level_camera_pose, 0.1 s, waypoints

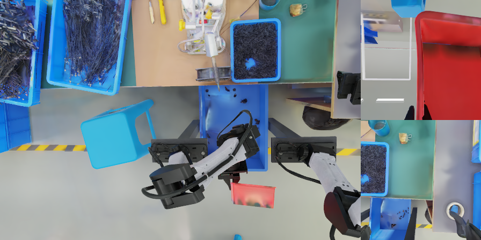R 330 709 27, -3 88 47, 100 -1 7, 92. L 37 876 -338, 9 37 -93, 99 3 11, 6. Camera 1032, -15 98 -13, 99 16 0
R582677257497588547600499507092 L509719165509537407599503511006

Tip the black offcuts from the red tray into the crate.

L501716173514569429599496515000
